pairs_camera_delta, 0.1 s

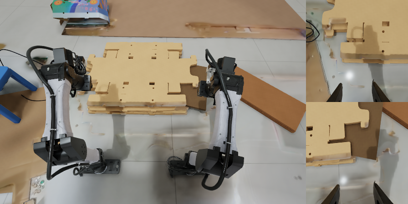R 240 -49 730, -1 3 100, 99 10 1, 49. L -317 -76 735, -2 6 100, 100 1 2, 42. Camera 867, 1 -55 -84

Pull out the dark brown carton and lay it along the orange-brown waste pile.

R: position x=+8 y=+21 z=+22 rotation rx=+6.1 ry=+2.4 rz=+21.0 grip=-3 | L: position x=-10 y=-21 z=+54 rotation rx=+2.0 ry=-0.9 rz=-2.3 grip=-42
